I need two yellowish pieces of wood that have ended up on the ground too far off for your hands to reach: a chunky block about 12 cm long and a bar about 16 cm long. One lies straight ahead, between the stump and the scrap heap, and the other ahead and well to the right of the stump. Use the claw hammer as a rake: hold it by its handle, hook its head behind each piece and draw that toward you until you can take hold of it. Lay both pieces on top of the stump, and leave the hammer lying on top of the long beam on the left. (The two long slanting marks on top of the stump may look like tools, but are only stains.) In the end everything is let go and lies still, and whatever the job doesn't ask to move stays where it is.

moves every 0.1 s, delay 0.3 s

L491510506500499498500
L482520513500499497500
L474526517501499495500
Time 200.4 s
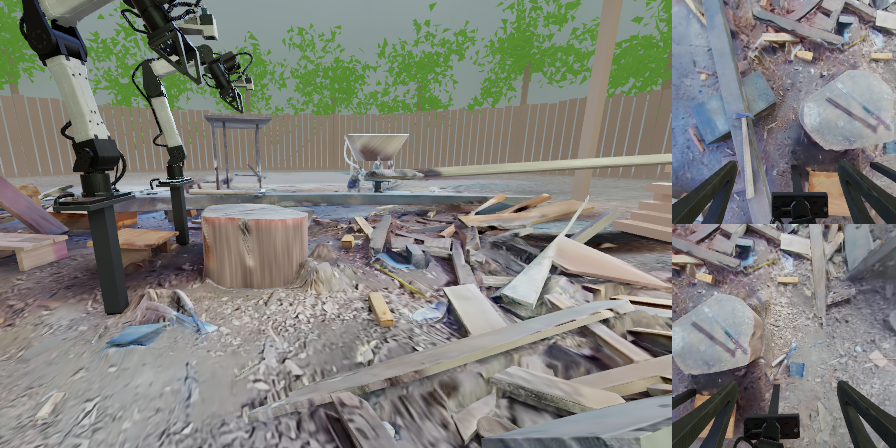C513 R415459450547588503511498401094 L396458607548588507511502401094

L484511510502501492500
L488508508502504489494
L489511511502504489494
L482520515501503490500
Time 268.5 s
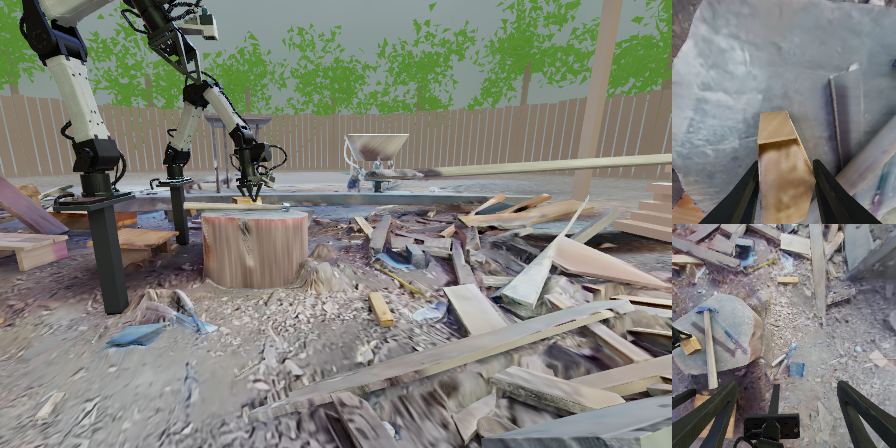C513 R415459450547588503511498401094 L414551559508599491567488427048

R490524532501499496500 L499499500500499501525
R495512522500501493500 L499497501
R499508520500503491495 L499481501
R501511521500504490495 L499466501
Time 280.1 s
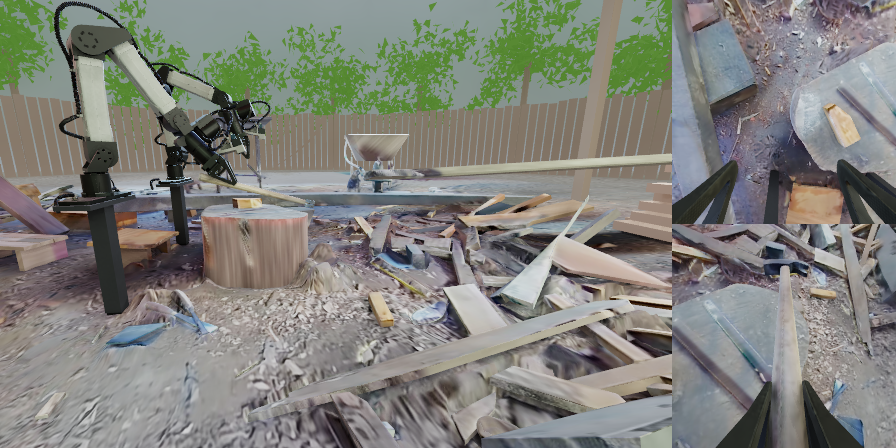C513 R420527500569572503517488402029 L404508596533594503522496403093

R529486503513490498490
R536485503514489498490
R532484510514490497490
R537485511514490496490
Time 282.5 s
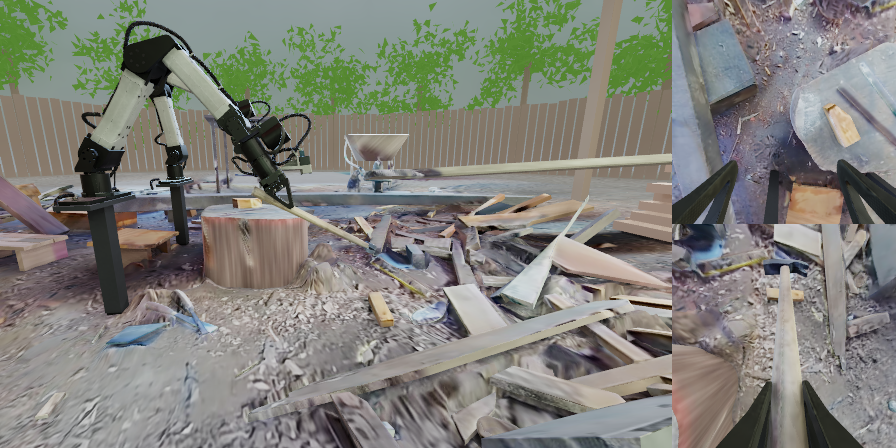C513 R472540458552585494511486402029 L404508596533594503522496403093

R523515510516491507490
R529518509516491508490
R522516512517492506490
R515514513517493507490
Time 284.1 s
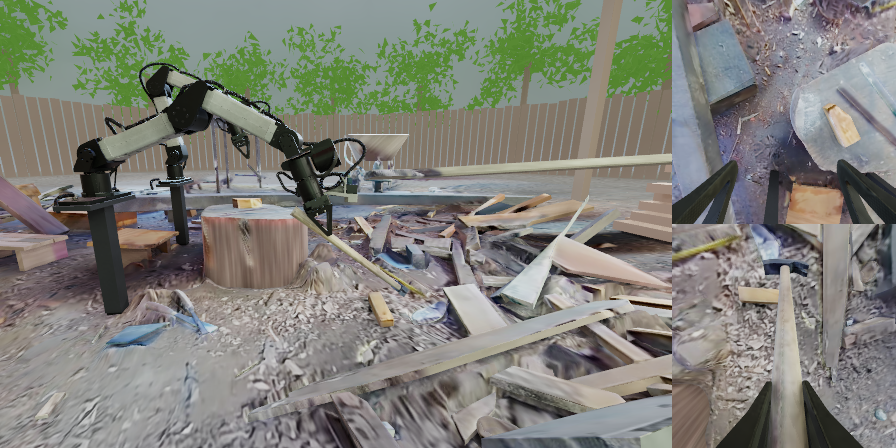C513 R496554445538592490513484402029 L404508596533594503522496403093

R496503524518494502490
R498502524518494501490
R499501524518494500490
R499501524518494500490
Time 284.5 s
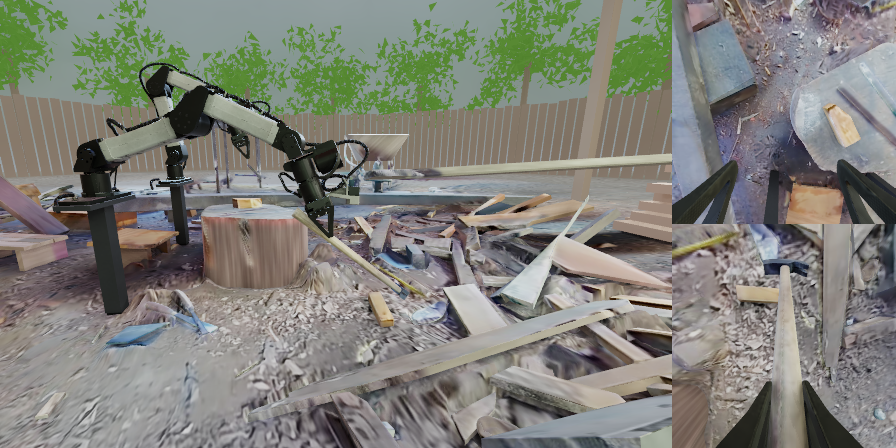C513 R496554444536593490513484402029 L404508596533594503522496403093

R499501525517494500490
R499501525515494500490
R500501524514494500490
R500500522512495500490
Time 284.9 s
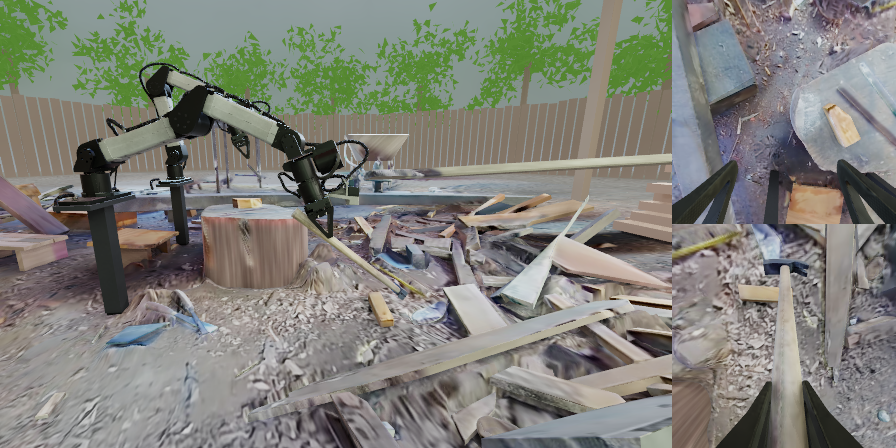C513 R496555444536593494513488402029 L404508596533594503522496403093

R500500519510496500490
R501500515508497500490
R501500512506497500490
R501499509505498499490
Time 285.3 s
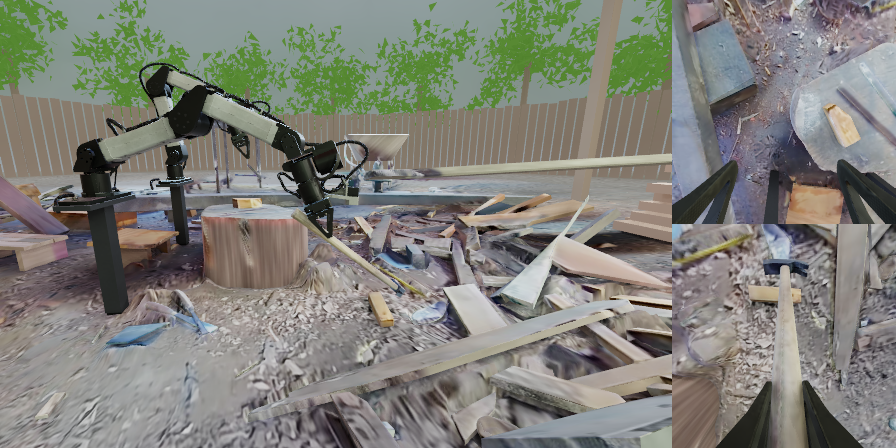C513 R495555447536593501516495401029 L404508596533594503522496403093

R501499506503499500490
R500499503
hold
hold
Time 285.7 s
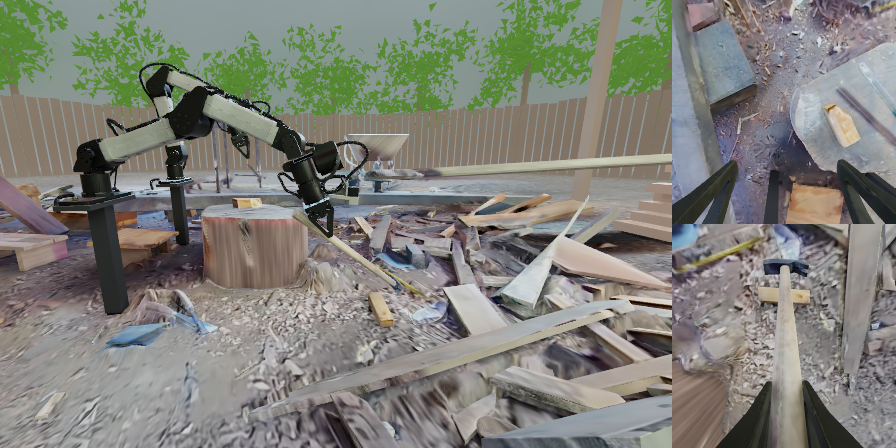C513 R495555449536593506518500402029 L404508596533594503522496403093

hold
R500515501
R501530502
R501544502500501500490
R503552501
R498540498499501501490
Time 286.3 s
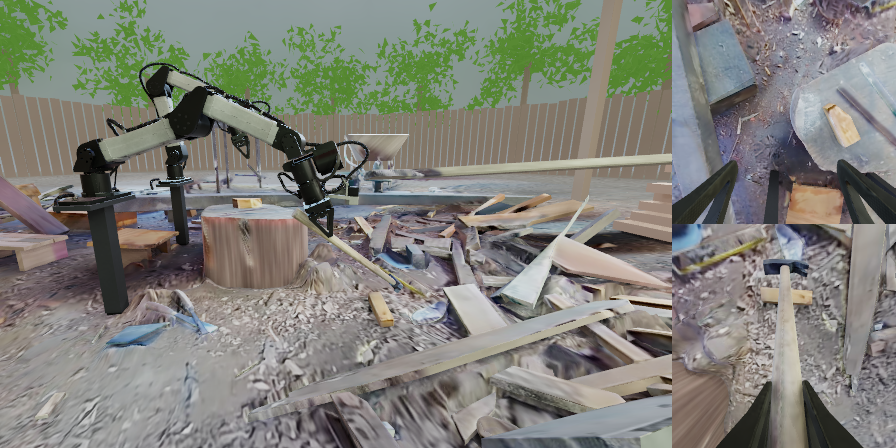C513 R495556450535593506518500402029 L404508596533594503522496403093

R495523496499500502490
R483504491497498508490
R472495487496496514490
R461489486495496518490
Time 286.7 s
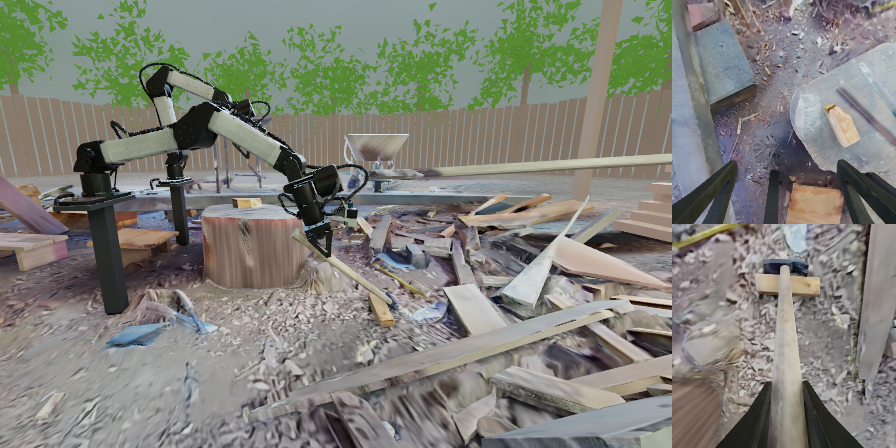C513 R495569450534594507517501401029 L404508596533594503522496403093

R451486484495496522490
R443485483494497524490
R434479482494499527490
R427479482494501527490
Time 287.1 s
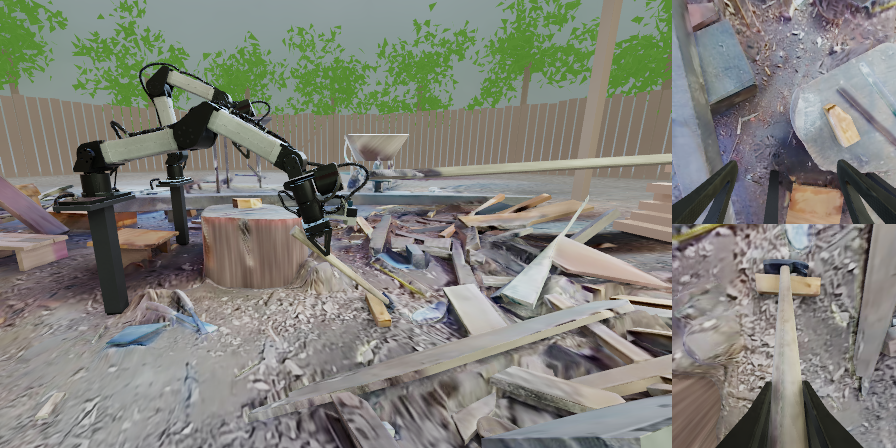C513 R493568449531595507520501402029 L404508596533594503522496403093

R425479483494501525490
R426484484494502521490
R427488485494503517490
R429492485495504514490
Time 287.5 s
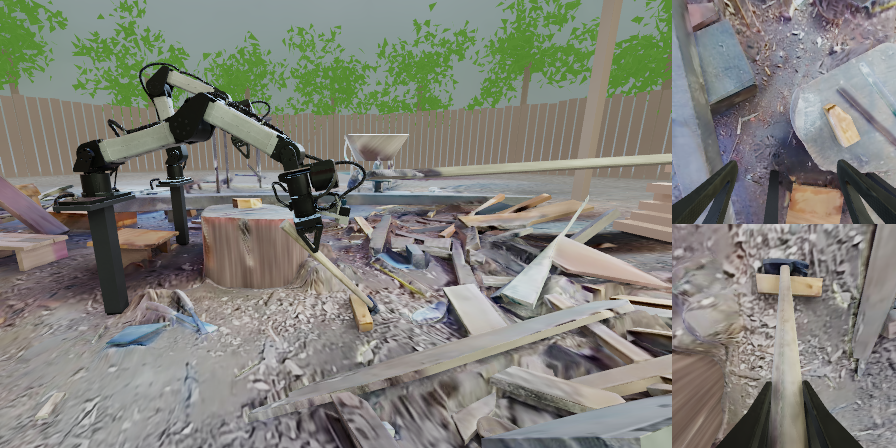C513 R482563446518598506518503402029 L404508596533594503522496403093

R433494485495505511490
R439495486495505510490
R444495487495506509490
R450495489495506508490
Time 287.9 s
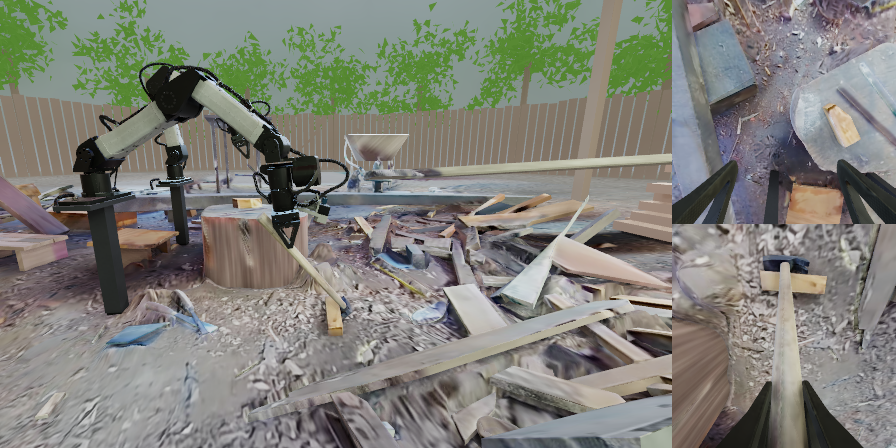C513 R467561445510599505516504401029 L404508596533594503522496403093

R459495490495505508490
R462495490495504508490
R463495490495504508490
R461495490495504508490
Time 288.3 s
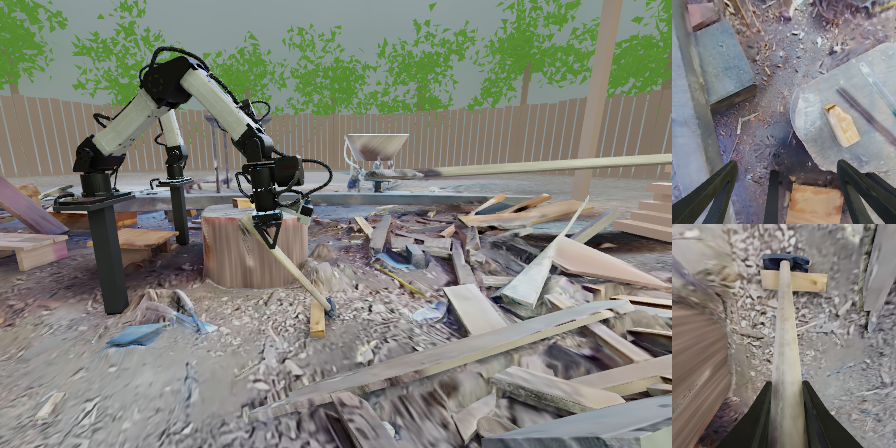C513 R458561444509599505511504401029 L404508596533594503522496403093

R461494490495504509490
R462494490495504509490
R463494490495504509490
R463494490496504509490
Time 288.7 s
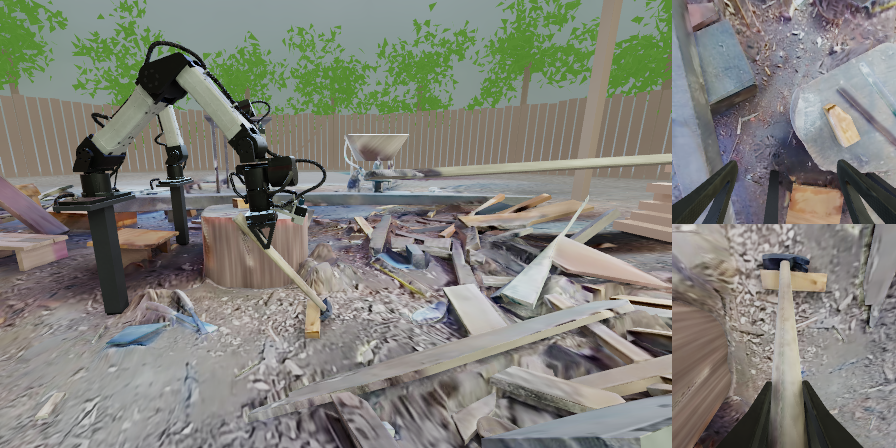C513 R455561443510599505510504401029 L404508596533594503522496403093

R465494490496504509490
R467494491496503508490
R470494492496503508490
R471494492496502508490
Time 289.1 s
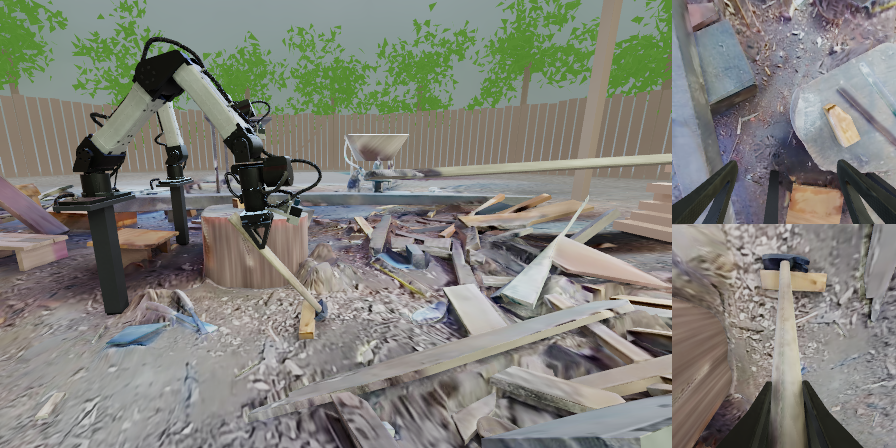C513 R452561443509599504507504400029 L404508596533594503522496403093

R472494492495502508490
R472494493496502508490
R475495493496502508490
R481497494497501507490
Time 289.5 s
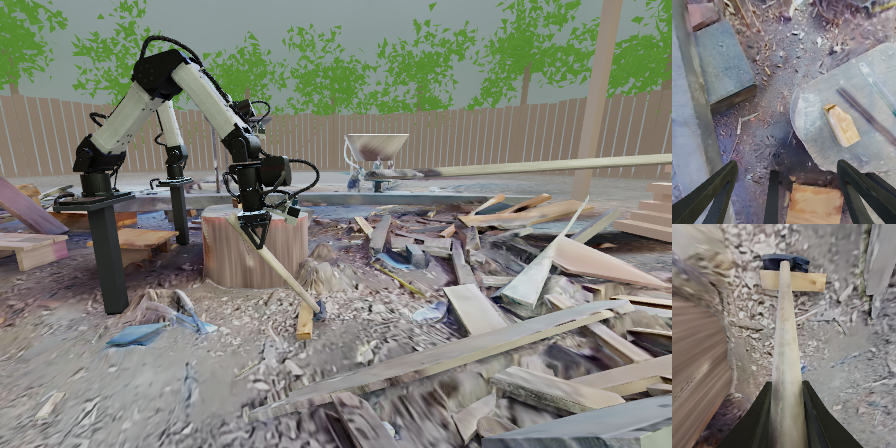C513 R451561443509599504507504400029 L404508596533594503522496403093

R486499496498501506490
R490500499499500504490
R493500501
R495501501
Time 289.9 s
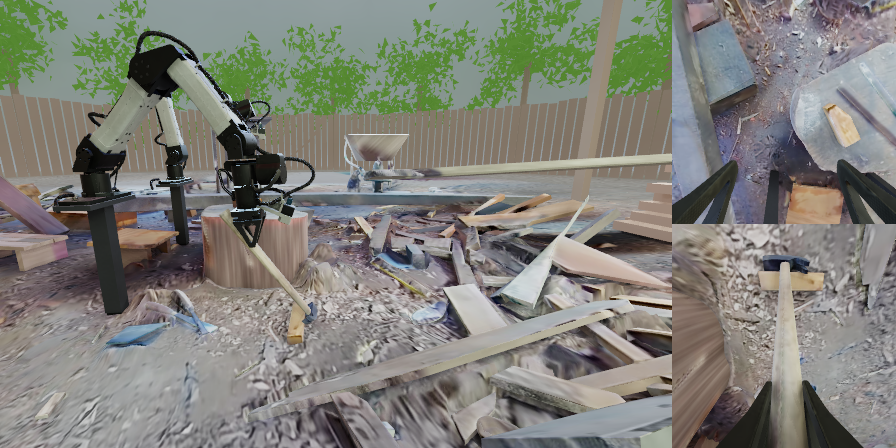C513 R447559441505600501505501400029 L404508596533594503522496403093

R497501502
R498501502
R498501502
R498501502
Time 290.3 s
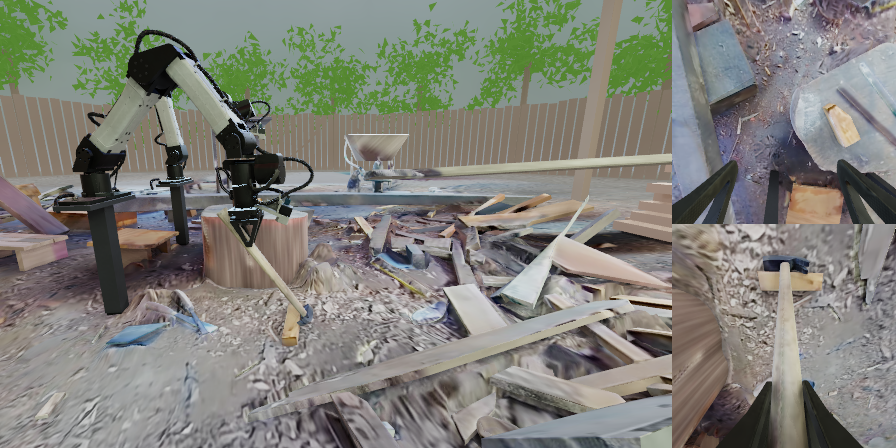C513 R446559441504600500505500400029 L404508596533594503522496403093

R498501502
R498501502
R498501502
R498501502
R498501501
R498501501
R498501500
R510497501
R523492501
R531472501
R538459500
R526449501
R512443502
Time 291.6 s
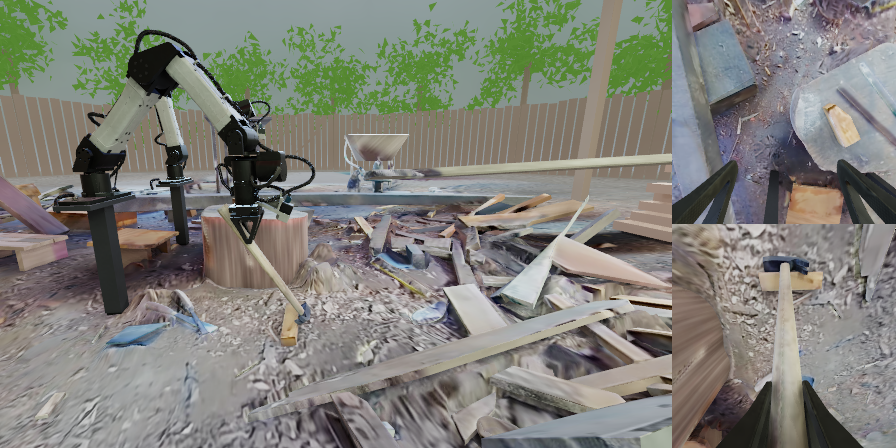C513 R447554440501600500505500400029 L404508596533594503522496403093

R496441506500500496490
R487430509501499493490
R491434516502498482490
R498445522503497473490
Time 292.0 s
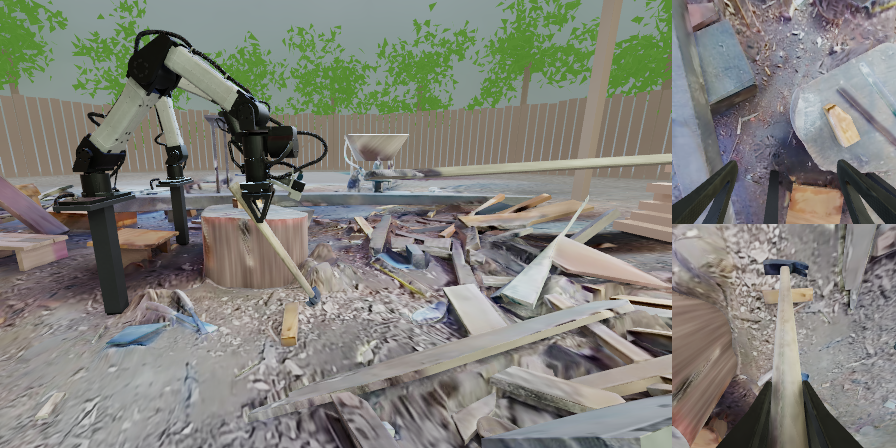C513 R451540440500600501505501400029 L404508596533594503522496403093

R505459527504495468490
R515467531506495465490
R524467533507494461490
R529461535507495457490
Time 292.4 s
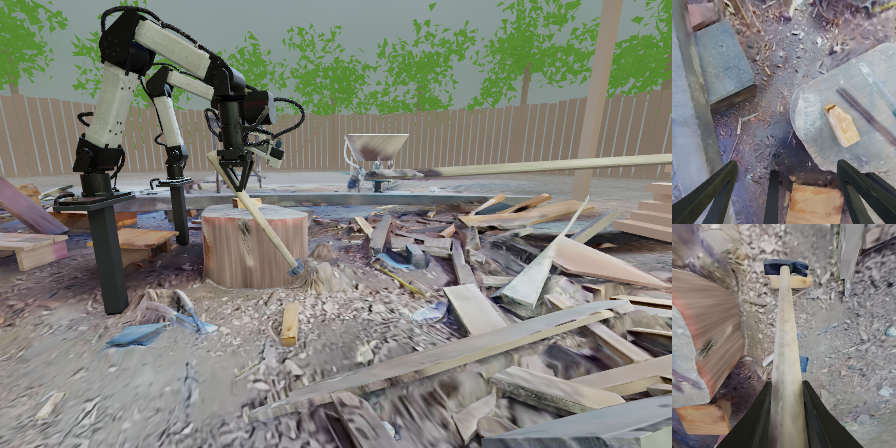C513 R437523444508600500507500400029 L404508596533594503522496403093

R532459538507495456490
R533458541507496456490
R535459541508496458490
R533463543508497462490
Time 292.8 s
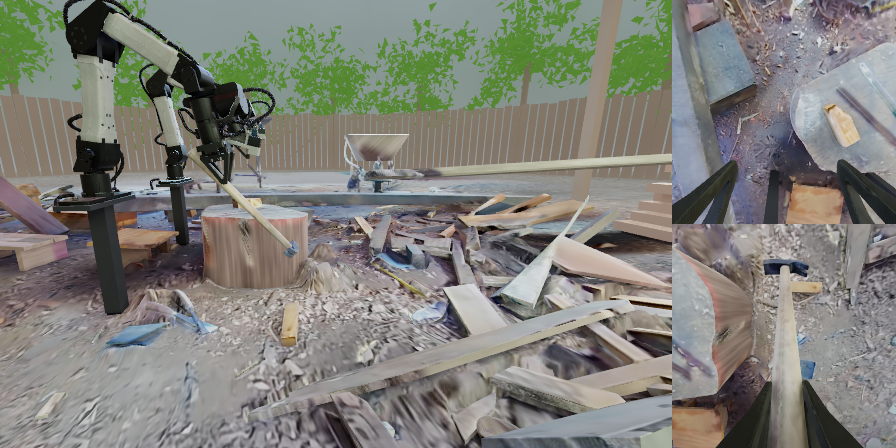C513 R427520453525597504512501401029 L404508596533594503522496403093

R531464543508498464490
R529465545508499465490
R535463533507501467490
R536462532507503467490
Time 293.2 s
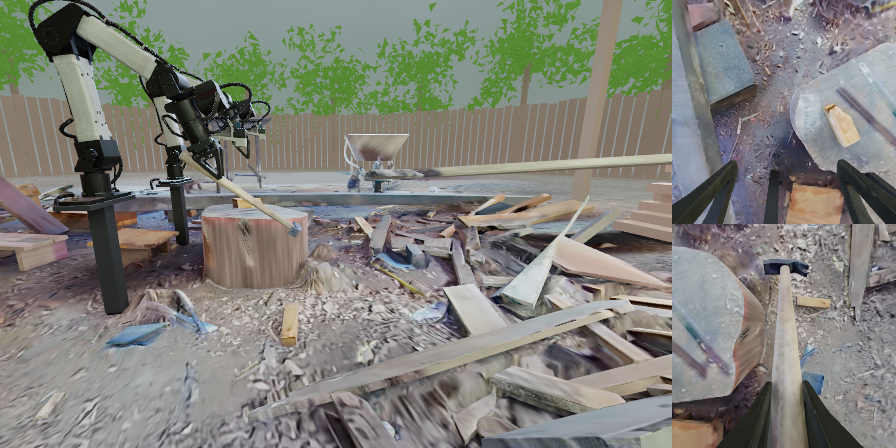C513 R421519464539591509518502402029 L404508596533594503522496403093

R536461534507504467490
R532462539506505466490
R535460535508504468490
R532460541510502469490
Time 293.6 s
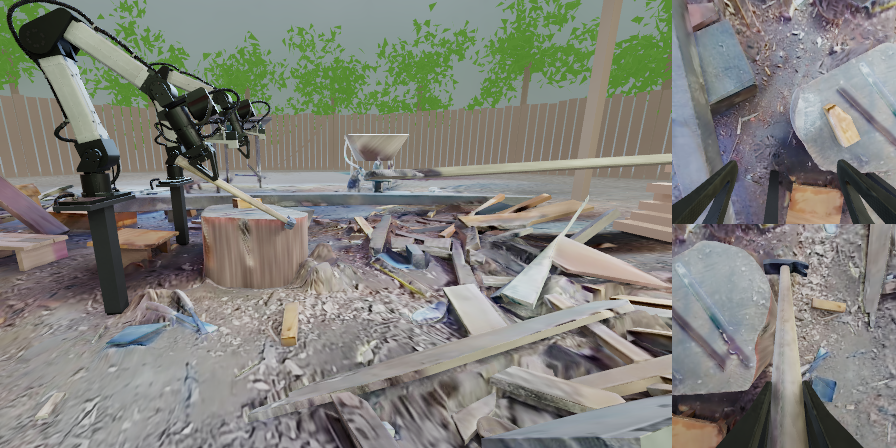C513 R414521473545589511522501402029 L404508596533594503522496403093

R528460550513500469490
R522461559513499468490
R527459554516498471490
R532456549519496474490
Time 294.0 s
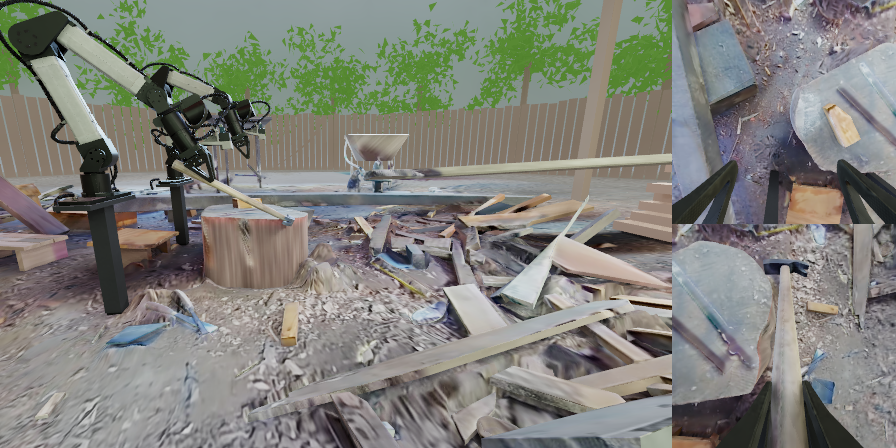C513 R410523477552585503518492402029 L404508596533594503522496403093

R534457544520496477490
R527461545517498476490
R521463549515501474490
R516463556515503471490
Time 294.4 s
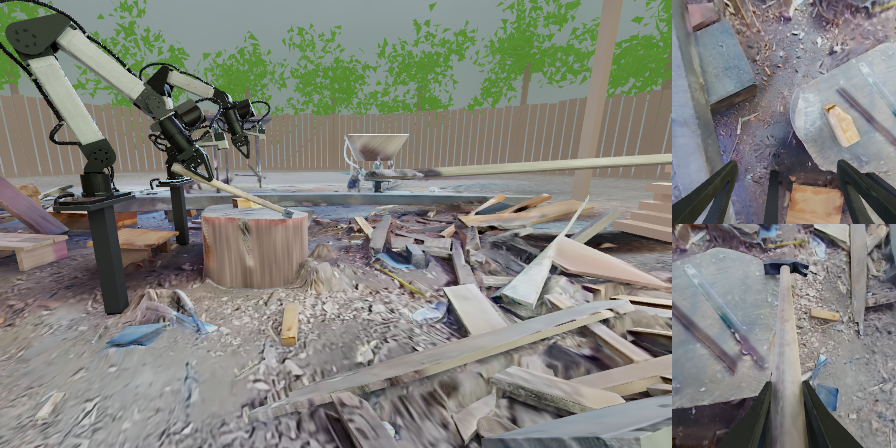C513 R407522485557582508523493403029 L404508596533594503522496403093

R523461548516506472490
R524461546516509472490
R523463546516511472490
R519466548516513471490
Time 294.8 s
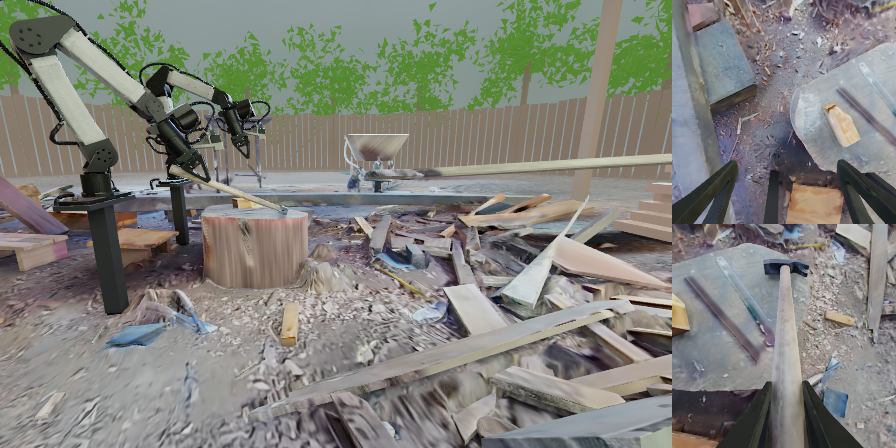C513 R399523496558580515534493406029 L404508596533594503522496403093

R521464544517511474490
R520463548519512474490
R519462551520513473490
R515463556520514472490
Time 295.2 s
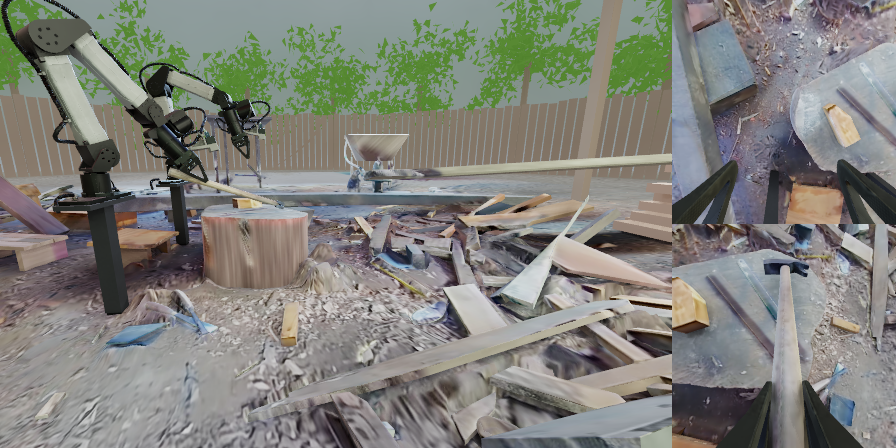C513 R394525504563576515536489407029 L404508596533594503522496403093

R518459553522512474490
R519464554524512475490
R519472552523513476490
R516483553520514477490
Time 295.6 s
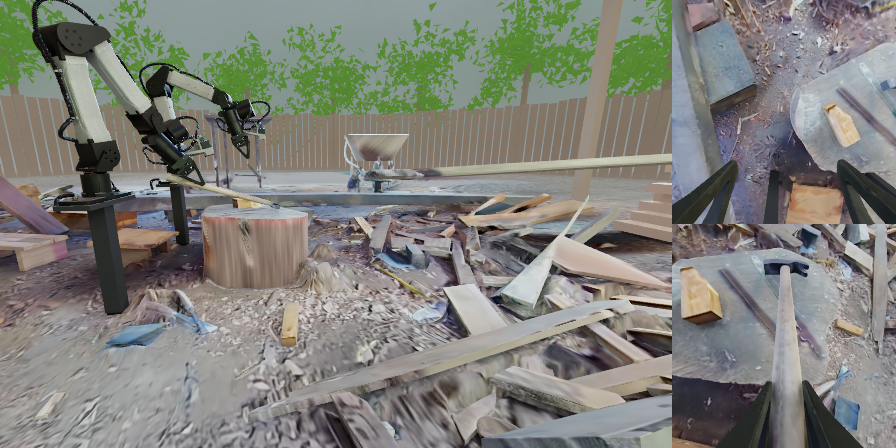C513 R388529511566574515537486408029 L404508596533594503522496403093

R517480545520513479490
R520486538520512482490
R524493532520512483490
R525503530519512485490
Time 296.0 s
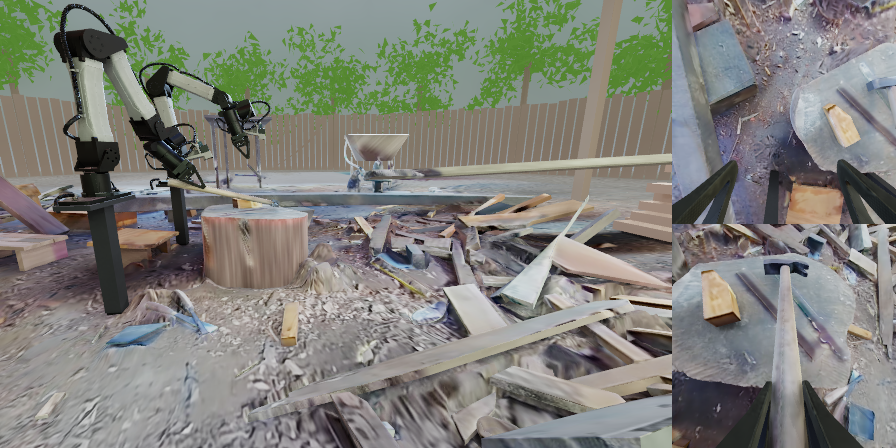C513 R385534519569571516536485408029 L404508596533594503522496403093

R523501526516511486490
R520505522514509488490
R517508519511507490490
R516511517510506491490
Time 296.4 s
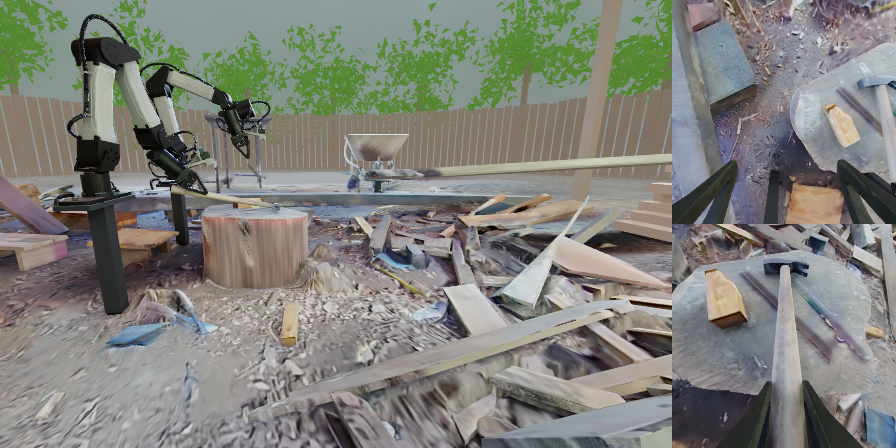C513 R387538522572568517531491405029 L404508596533594503522496403093

R514511514508506493490
R512511512507505494490
R511511511506504495490
R511511509505504495490
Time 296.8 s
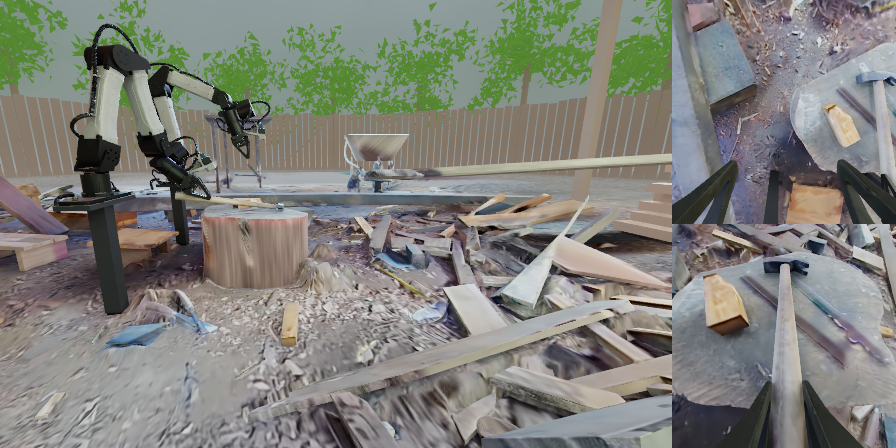C513 R388542525574565519529495404029 L404508596533594503522496403093

R510512508504504495490
R510512507504503495490
R509513507503503496490
R509512506503503496490
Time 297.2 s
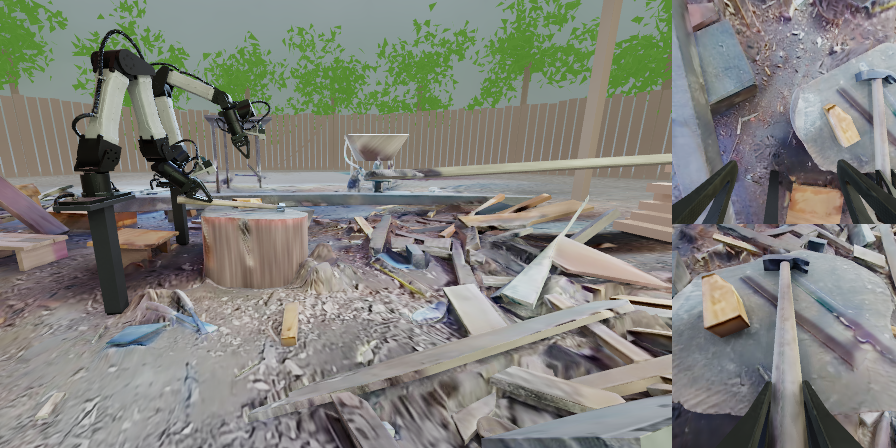C513 R389545525575564519528496404029 L404508596533594503522496403093

R508510506503503496490
R508508506503503496490
R508506506503503496490
R508506506503503497490
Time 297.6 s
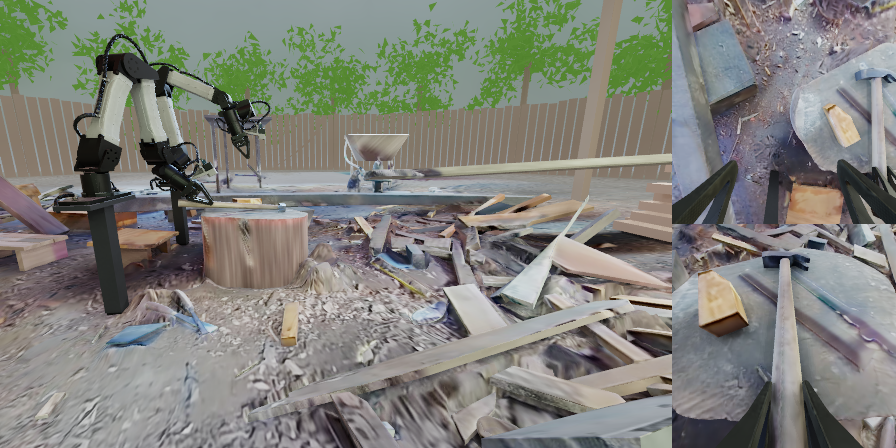C513 R389547526575563519528496404029 L404508596533594503522496403093

R508506506503503497490
R508505506503503497490
R507504505503503497490
R506502504504502497490
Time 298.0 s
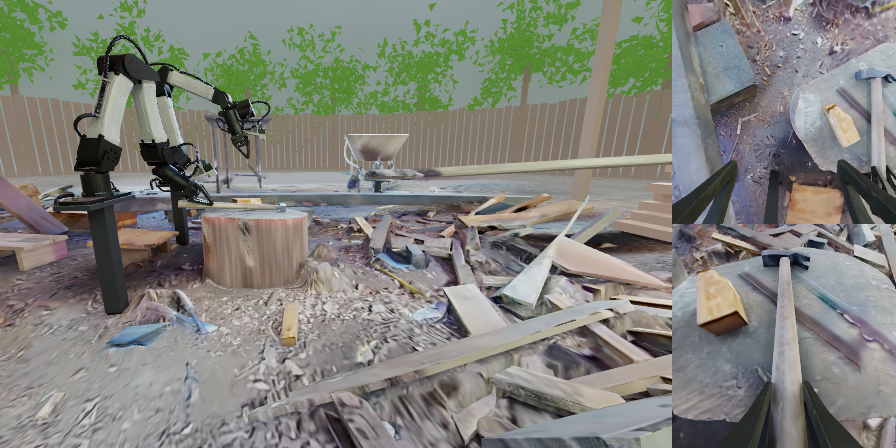C513 R389547526575563519527496404029 L404508596533594503522496403093

R504500503504502498490
R503499502503501498490
R502499501
hold
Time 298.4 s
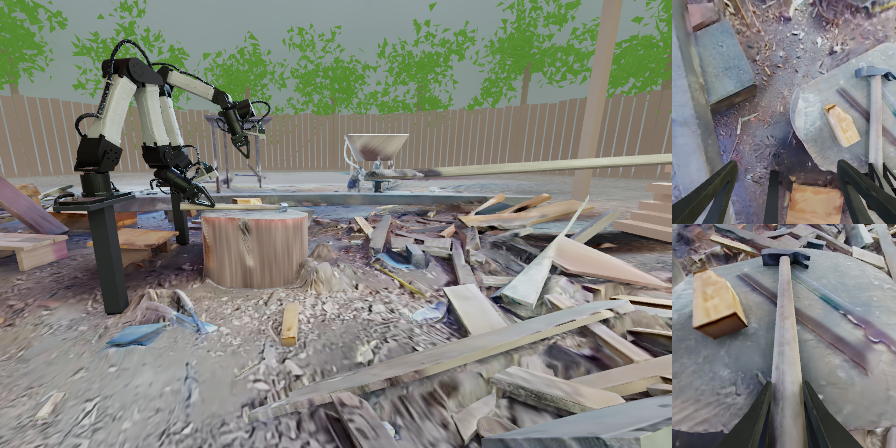C513 R390549527577561519526497403029 L404508596533594503522496403093

hold
hold
hold
R500500499500500500534
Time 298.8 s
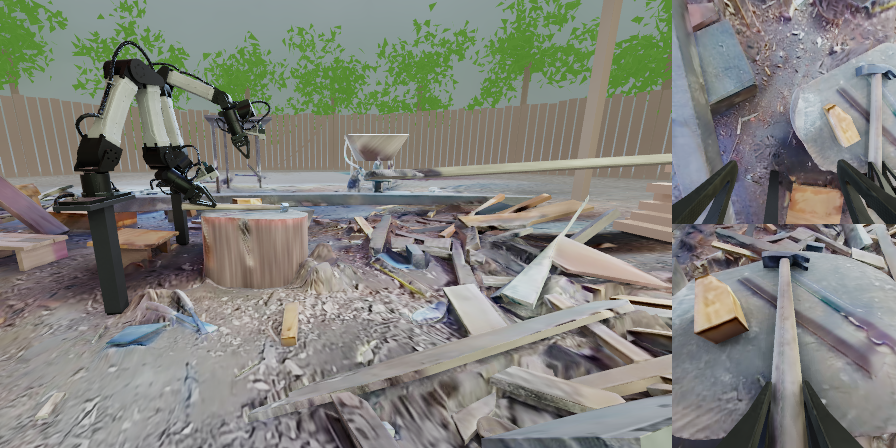C513 R391549527577560519525498403029 L404508596533594503522496403093

R499500499500500500534
R499500499499500500529
R498502496
R498503496497500501500
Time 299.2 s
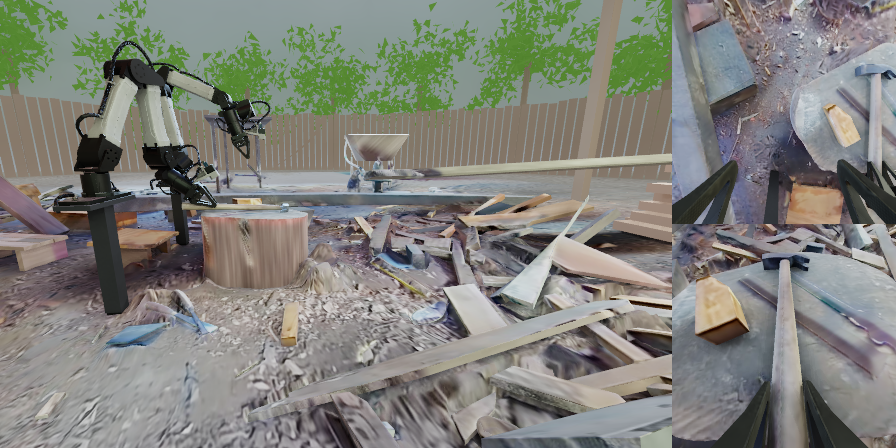C513 R391548528578559520525500403060 L404508596533594503522496403093

R497503496497500501500
R497503496497500501500
R498479496497499501500
R499456496497500501500
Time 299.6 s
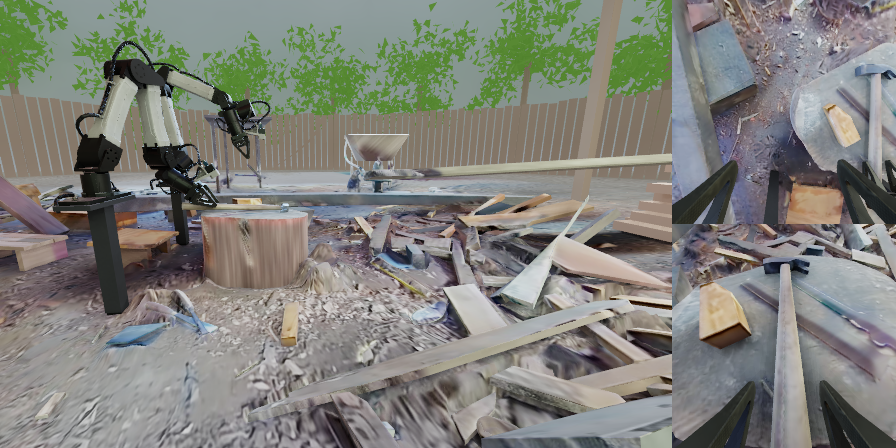C513 R392548528578559520524501403061 L404508596533594503522496403093

R510443487501505503500
R520443478504510505500
R528469466503514508500
R527492462502514511500
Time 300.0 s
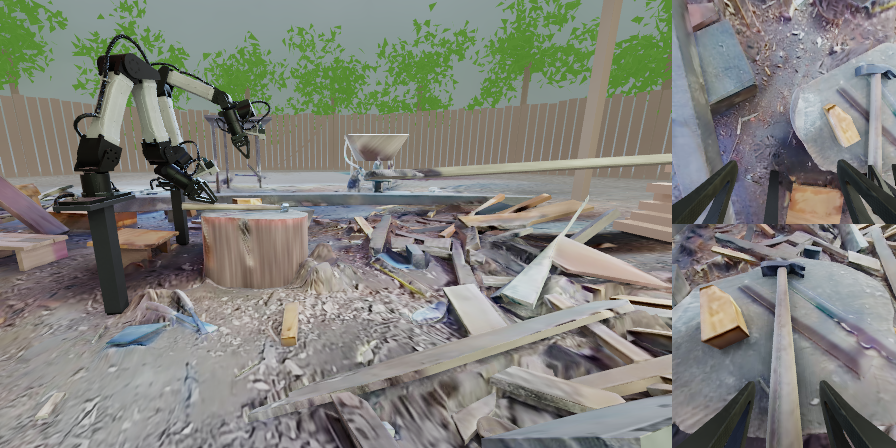C513 R392538527578559520523501403061 L404508596533594503522496403093

R520505468503511512500
R518506472506510512500
R519504473508510511500
R519503475509510510500
